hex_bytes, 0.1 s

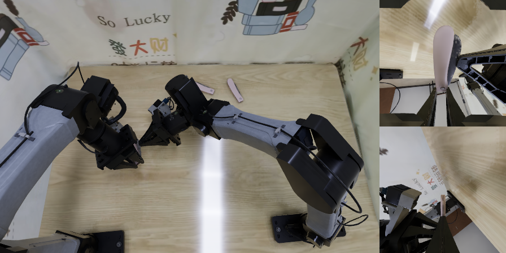R -128 599 142, -85 34 -41, 47 83 -29, 1. L -133 571 84, 46 83 -31, 79 -22 57, 18. Camera 705, 0 95 30, 100 0 0

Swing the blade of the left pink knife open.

7EE8067C880091E80BFFF800800800800800800F31
